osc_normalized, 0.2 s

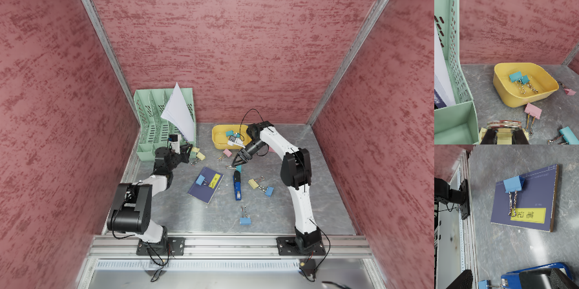R 348 -26 130, -39 71 -58, 68 -20 -71, 73. L 420 202 174, 84 -51 -18, -44 -84 33, 15. Camera -118 71 886, 61 -1 -79, 0 -100 1

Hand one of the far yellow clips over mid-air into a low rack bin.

[-0.022, -0.029, -0.006, -0.156, 0.089, -0.114, -0.58, 0.085, 0.140, -0.038, 0.108, 0.085, 0.178, 1.00]
